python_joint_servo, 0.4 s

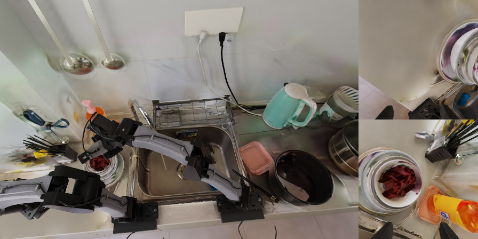R joints 67 137 148 -60 -5 -63, 218 334 227, 17 63 -76, 69 47 54, 54. L joints 88 97 88 -87 17 36, 53 507 178, 28 -11 -95, 76 -59 29, 55. Camera -141 26 902, 57 -3 -82, -9 -100 -3
right.servo_j([1.176, 2.396, 2.586, -1.044, -0.086, -1.102])
right.gripper.move(0.054)
left.servo_j([1.542, 1.688, 1.537, -1.516, 0.294, 0.634])
left.gripper.move(0.055)

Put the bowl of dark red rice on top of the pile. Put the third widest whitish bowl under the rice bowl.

right.servo_j([1.159, 2.386, 2.596, -1.077, -0.104, -1.080])
right.gripper.move(0.056)
